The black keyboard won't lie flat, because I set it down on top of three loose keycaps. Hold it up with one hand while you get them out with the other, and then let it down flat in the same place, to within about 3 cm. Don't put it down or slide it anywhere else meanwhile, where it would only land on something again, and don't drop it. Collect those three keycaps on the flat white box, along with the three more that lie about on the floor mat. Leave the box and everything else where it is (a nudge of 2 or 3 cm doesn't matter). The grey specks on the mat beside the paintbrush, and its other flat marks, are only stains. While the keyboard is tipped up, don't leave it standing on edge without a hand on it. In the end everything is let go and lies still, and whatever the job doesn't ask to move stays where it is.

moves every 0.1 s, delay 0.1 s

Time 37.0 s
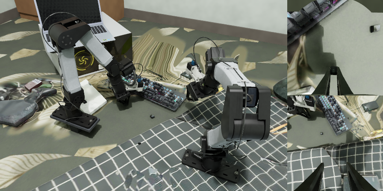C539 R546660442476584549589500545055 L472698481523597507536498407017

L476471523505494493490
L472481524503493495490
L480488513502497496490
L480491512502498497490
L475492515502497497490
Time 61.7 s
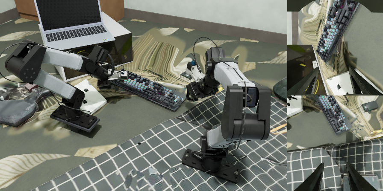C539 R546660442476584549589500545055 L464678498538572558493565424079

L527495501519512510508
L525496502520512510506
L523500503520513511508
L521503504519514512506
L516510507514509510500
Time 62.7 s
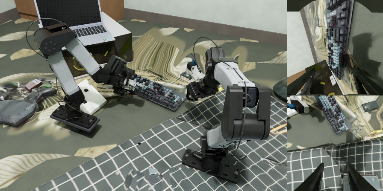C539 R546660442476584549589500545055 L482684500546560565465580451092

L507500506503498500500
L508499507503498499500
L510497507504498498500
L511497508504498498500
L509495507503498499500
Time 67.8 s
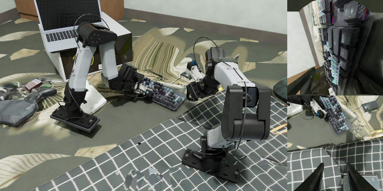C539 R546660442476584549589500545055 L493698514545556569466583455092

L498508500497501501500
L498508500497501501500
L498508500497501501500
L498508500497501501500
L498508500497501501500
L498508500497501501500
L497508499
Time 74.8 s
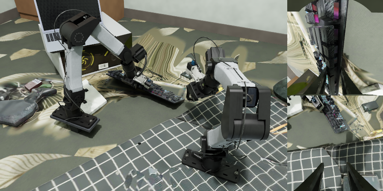C539 R546660442476584549589500545055 L487691507517593534446537424035

L535420517511502488490
L535428519513501486490
L538422516515501485490
L535418512514501486490
L529431510512500488490
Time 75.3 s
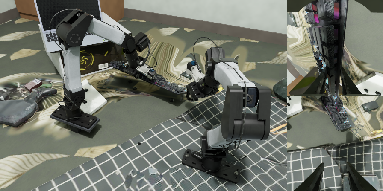C539 R546660442476584549589500545055 L492676507518593533444538426035

L530424513514499486490
L530416513515498486490
L526425513514497487490
L529418513516497485490
L523431513514497486490
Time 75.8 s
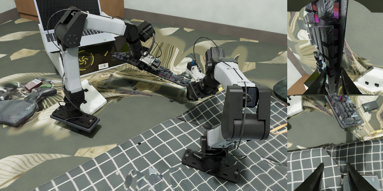C539 R546660442476584549589500545055 L498661507522590537444543429035

L524424513515497486490
L527416514516497485490
L525424514515497486490
L527427516515497485490
L524434516513497488490
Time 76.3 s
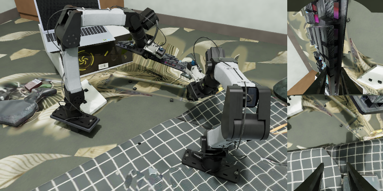C539 R546660442476584549589500545055 L503645508528586543447551432035

L526437520512497489490
L532439525513497488490
L533444528514497488490
L531447528514497489490
L524453524512497491490
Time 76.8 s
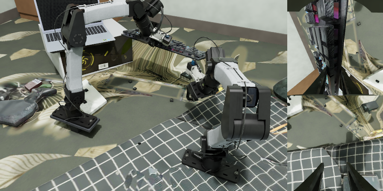C539 R546660442476584549589500545055 L511633513532582548451557435035

L519458520511498492490
L515460517510498493490
L514460516510498493490
L514459517510498492490
L514459517510498492490
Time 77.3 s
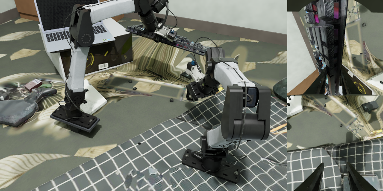C539 R546660442476584549589500545056 L515631516532582548450558435035

L514459516510498492490
L514459517510498492490
L511462515510498492490
L509465513510498492490
L506466512510498492490
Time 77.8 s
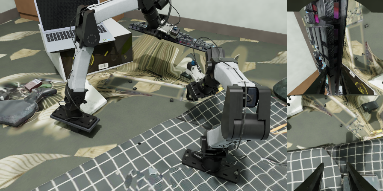C539 R546660442476584549589500545056 L518628518532581548451558435035

L506466512510498492490
L506467512510498492490
L506467512510498492490
L506467512510498492490
L506467512509498492490
L506467512509498492490
L505469511509498493490
L504473510508498494490
L504475509507498494490
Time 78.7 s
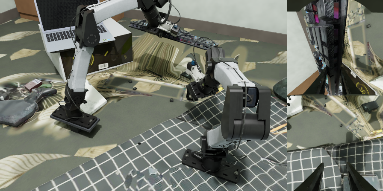C539 R546660442476584549589500545056 L519626518534580550451560437035

L504475509507498494490
L504475509507498494490
L504475509507498494490
L504475509507498494490
L504476509507498494490
L503478508506498495490
L501486505504498497490
L500492503503499498490
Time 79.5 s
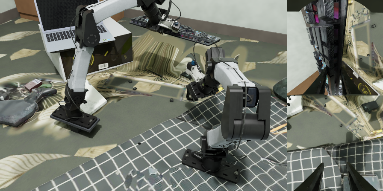C539 R546660442476584549589500545056 L520621520537576554455565439035

L500495502
L500495502
L499496502
L499496501
L499496501
L499496501
L499496501
L499496501
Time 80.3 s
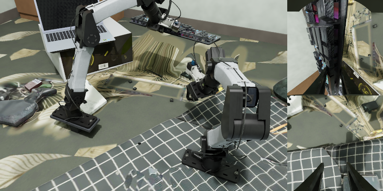C539 R546660442476584549589500545056 L520621521537575554455566439035

L499497501
L498497501
L498497500
L499497500
L499497501
L499497501
R497506513500502500500 L499497500
R494512526500505500500 L499497500
R492518535499508500500 L499497501
R491524534497509501500 L499497500
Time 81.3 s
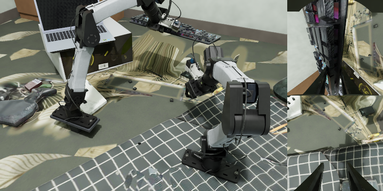C539 R544662450477583551590499543056 L520621521537575554455566440035

R492524534498511500500 L499497500
R492522534498511500500 L499497500
R492523534498512500500 L499497500
R493521537499512500500 L499497500
R492516540501512500500 L499497500
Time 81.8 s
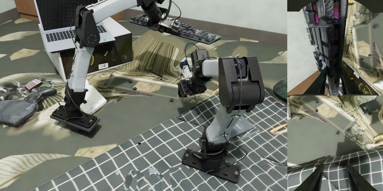C539 R540673464481584552594500533056 L520621521537575554455566440035

R492516541501512500500 L499497500
R492517540501512500500 L499497500
R492518540501512500500 L498497500
R492520539502512500500 L498498500
R491521539502512500500 L498498499
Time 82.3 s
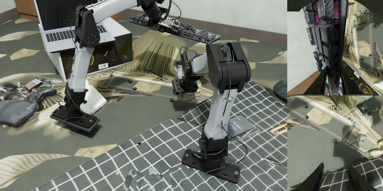C539 R537682480488583554598501522056 L520620521537575555455566440035

R492520535501512499500 L498498499
R494514527501510499500 L498498499
R495512522502508499500 L498498499
R496512519503506500500 L498498499
R495514516502504500500 L498498499
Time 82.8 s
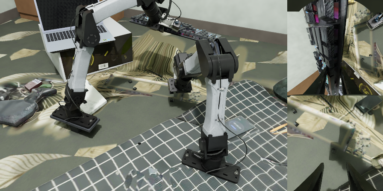C539 R535689489493583556599500512056 L520620521537575555456566440035

R496514512 L498499499
R495511512 L498499499
R495507512 L498499499
R495506511 L498499499
R495507510 L498499499
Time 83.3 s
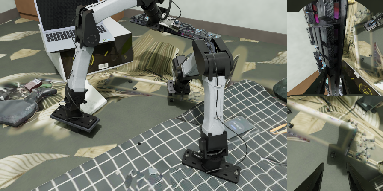C539 R535694492494583555599501510056 L520620521537575555456566440035

R495508511501502499500 L498499499
R495507510 L498499499
R495504508 L498499499
R496501507 L498498499
R496500507 L499496499
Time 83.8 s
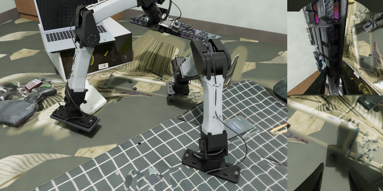C539 R535696493494583555600500510056 L520621521536575555455566440035

R496500507 L499495499
R496501506 L499495499
R496501506 L499495499
R496501505 L499495499
R496501505 L499495499
R496501505 L499495499
R496501505 L499495499
R496501505 L499495499
R497501504 L499495500
R499501503 L499495499
